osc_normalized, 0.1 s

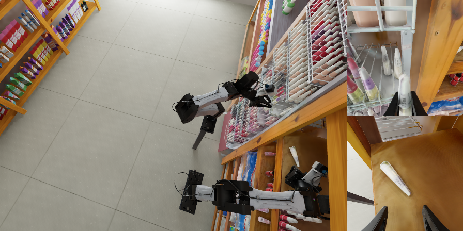R 401 -15 254, 23 77 -59, 96 -29 0, 50. L 250 279 248, 97 -16 -19, -16 -99 1, 18. Camera -101 -240 1019, -12 37 -92, 95 30 0

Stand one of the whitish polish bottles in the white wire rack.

[0.024, 0.032, 0.004, 0.032, -0.025, -0.004, -0.07, 0.018, 0.009, 0.015, 0.017, -0.026, 0.007, 1.00]
